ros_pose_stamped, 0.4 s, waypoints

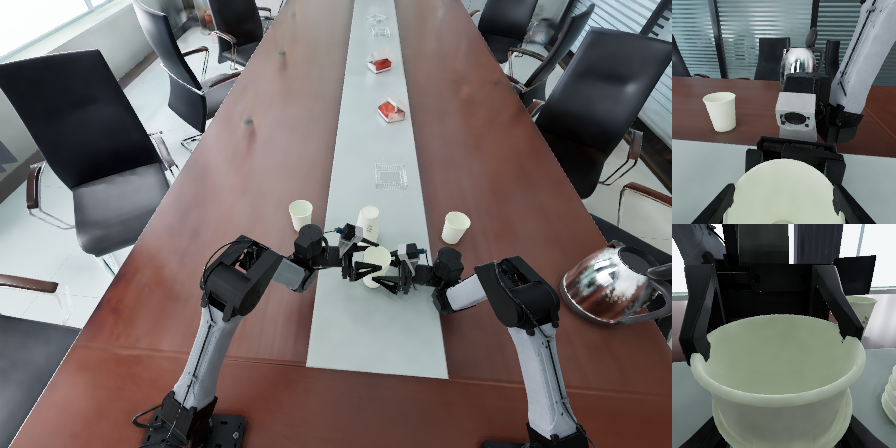R 410 -27 59, 8 100 -1, 100 -8 -2, 66. L 410 -15 115, 9 -100 0, -100 -9 1, 70. Camera -94 65 810, 66 4 -75, 8 -100 2
right_pose: {position: {x: 0.4102, y: -0.0266, z: 0.0594}, orientation: {x: -0.526, y: -0.477, z: -0.512, w: 0.483}}
right_gripper: {position: 0.0664}
left_pose: {position: {x: 0.4100, y: -0.0155, z: 0.1148}, orientation: {x: 0.527, y: -0.474, z: 0.519, w: 0.479}}
left_gripper: {position: 0.0695}

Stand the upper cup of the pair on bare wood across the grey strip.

right_pose: {position: {x: 0.4110, y: -0.0269, z: 0.0615}, orientation: {x: -0.529, y: -0.474, z: -0.511, w: 0.483}}
right_gripper: {position: 0.0646}
left_pose: {position: {x: 0.4109, y: -0.0157, z: 0.1101}, orientation: {x: 0.530, y: -0.474, z: 0.520, w: 0.473}}
left_gripper: {position: 0.0666}
